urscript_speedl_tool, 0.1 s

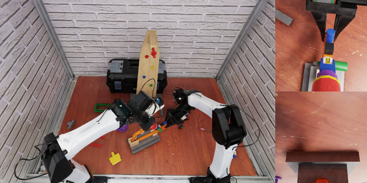R 175 813 407, -54 80 -27, 45 0 -89, 16. L 74 665 362, 51 80 31, 54 -2 -84, 28. Camera 887, 1 78 63, 100 -1 0

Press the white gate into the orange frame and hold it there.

speedl(in_tool([0.000, 0.000, 0.000, 0.00, 0.00, 0.00]), a=5) # right
rq_move(255) # right
speedl(in_tool([0.054, 0.013, 0.001, 0.19, -0.20, -0.67]), a=5) # left
rq_move(200) # left
